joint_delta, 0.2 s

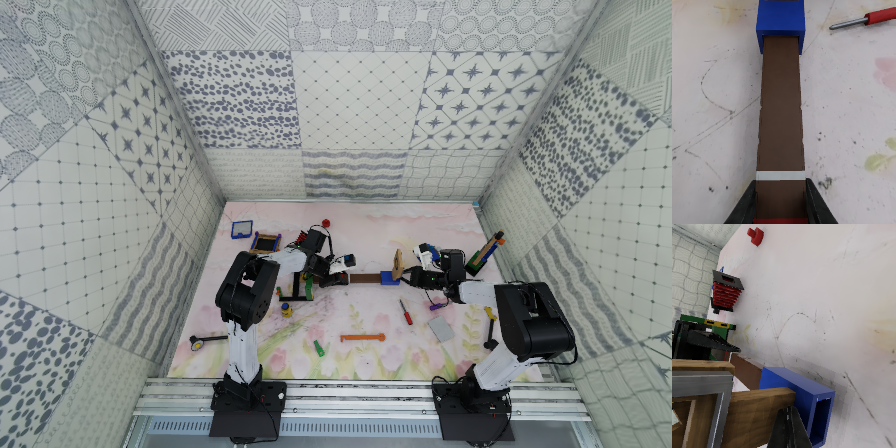R joints 4 98 37 14 -46 24, 352 -151 66, 42 76 -50, 21 -61 -76, 0. L joints -23 115 69 -21 39 57, 350 40 39, 1 -72 -70, -100 -3 1, 30. Camera -95 65 906, 62 1 -78, 1 -100 0

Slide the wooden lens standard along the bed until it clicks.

R514501498521522520500 L500500500500500500470
